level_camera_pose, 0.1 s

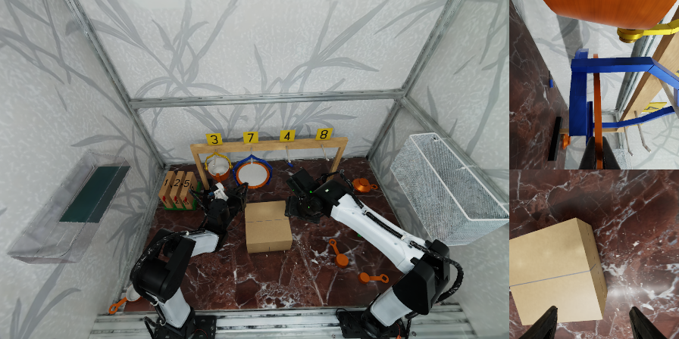R 133 684 372, -14 94 32, 96 21 -19, 63. L -59 680 498, 45 0 89, 1 -100 0, 5. Camera 869, -2 76 65, 100 3 0
R533671343486594532596521481063 L485670375545500589501400500005

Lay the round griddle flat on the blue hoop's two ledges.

R533671343486594531596520482064 L485672375545501589501400500000
